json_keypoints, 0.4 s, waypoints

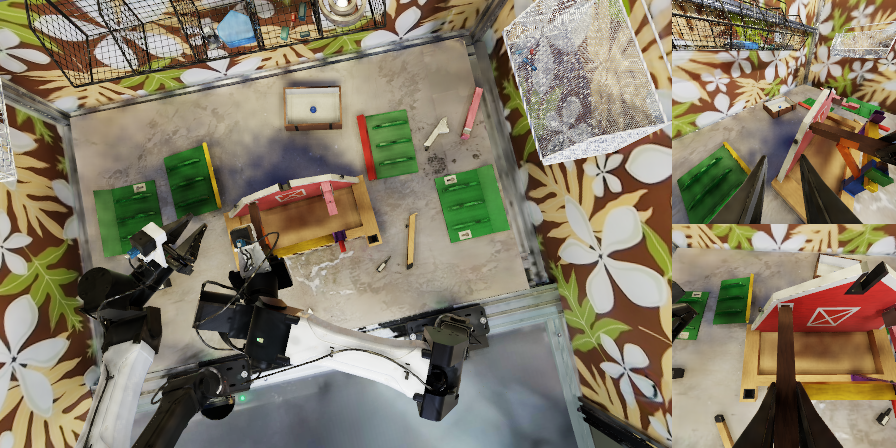R 278 76 195, 64 3 -76, 5 -100 0, 18. L 360 194 208, 66 -74 -17, -74 -67 7, 34. Camera 248 -70 867, 8 -2 -100, -21 -98 0
{"right": {"points": [201.0, 72.0, 286.9, 277.3, 94.9, 195.2, 279.2, 57.2, 195.1]}, "left": {"points": [281.7, 281.8, 228.5, 340.4, 175.3, 209.8, 380.4, 211.9, 206.2]}}

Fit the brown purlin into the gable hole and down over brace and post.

{"right": {"points": [198.4, 71.4, 279.1, 278.6, 86.8, 190.6, 279.8, 66.8, 190.5]}, "left": {"points": [282.0, 281.6, 228.0, 340.3, 174.8, 209.3, 380.6, 211.3, 206.1]}}
